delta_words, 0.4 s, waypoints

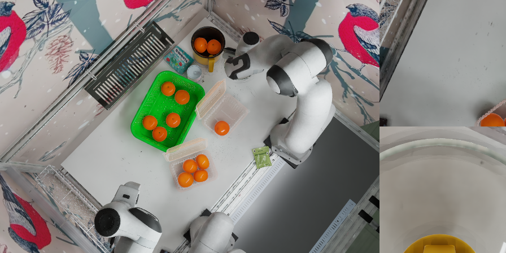R 274 1472 614, 1 100 1, 96 -1 -29, 17. L -203 1071 -94, 0 100 1, 29 -1 96, 0. Camera 1523, 1 98 19, 100 -1 0

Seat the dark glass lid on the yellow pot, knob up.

R left 3 up 131 near 10 tipnear 1 cw 1 tipleft 1 close 7 L right 0 tipaway 0
